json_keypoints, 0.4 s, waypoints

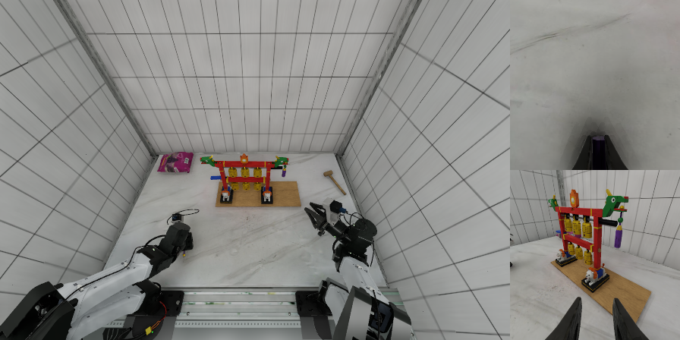R 277 -265 185, 74 67 -4, 67 -74 -1, 30. L 235 250 14, 63 10 -77, 16 -99 0, 14. Camera -47 -62 794, 64 1 -77, 0 -100 -1
{"right": {"points": [187.9, -345.5, 188.9, 260.3, -246.6, 184.7, 293.6, -283.5, 184.4]}, "left": {"points": [159.4, 237.5, 106.1, 237.7, 233.0, 13.8, 232.2, 266.4, 13.7]}}

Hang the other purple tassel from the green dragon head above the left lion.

{"right": {"points": [187.7, -345.2, 189.0, 260.4, -246.6, 184.8, 293.7, -283.9, 184.4]}, "left": {"points": [157.9, 238.0, 123.7, 235.1, 239.4, 31.3, 231.5, 260.6, 31.1]}}
